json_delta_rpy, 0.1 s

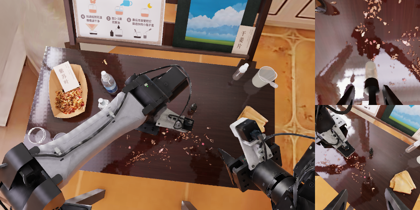R 247 -216 207, 53 44 -72, 62 -78 -2, 59. L 307 -17 72, 1 -2 -100, -99 14 -1, 43. Camera 179 -53 760, 24 3 -97, 14 -99 0

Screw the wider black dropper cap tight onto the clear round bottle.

{"right": {"grip": 0.66}, "left": {"position": {"x": 0.0, "y": 0.2, "z": 0.4}}}
